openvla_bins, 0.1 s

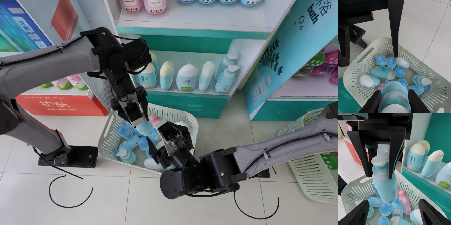R -26 59 541, -55 -58 60, 81 -55 21, 74. L -88 24 556, 33 82 47, -89 43 -12, 39. Camera 905, 0 -39 -92

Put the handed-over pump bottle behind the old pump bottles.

128 128 128 128 128 128 208 132 127 129 132 127 127 0
